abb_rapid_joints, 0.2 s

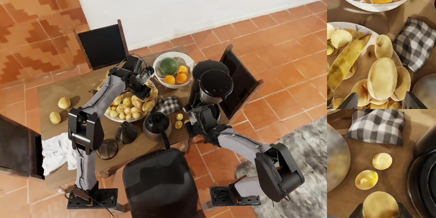R joints 28 83 41 -8 -1 -2, 318 -127 72, 55 33 -76, 51 -86 -1, 41. L joints -22 121 113 -56 9 18, 466 94 141, 33 -29 -90, -67 -74 -1, 61. Camera -103 4 934, 51 -1 -86, -2 -100 0
T_ROB_R: MoveAbsJ [28.3,82.9,41.3,-7.7,-0.9,-1.6], vmax, fine, tool0;
T_ROB_R: g_MoveTo 40.8;
T_ROB_L: MoveAbsJ [-22.3,121.5,113.4,-56.2,8.6,17.7], vmax, fine, tool0;
T_ROB_L: g_MoveTo 61.3;

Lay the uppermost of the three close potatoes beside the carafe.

T_ROB_R: MoveAbsJ [28.3,87.9,40.1,-2.7,-1.1,-1.9], vmax, fine, tool0;
T_ROB_R: g_MoveTo 0.0;
T_ROB_L: MoveAbsJ [-22.9,123.1,111.1,-53.0,8.2,16.0], vmax, fine, tool0;
T_ROB_L: g_MoveTo 62.0;
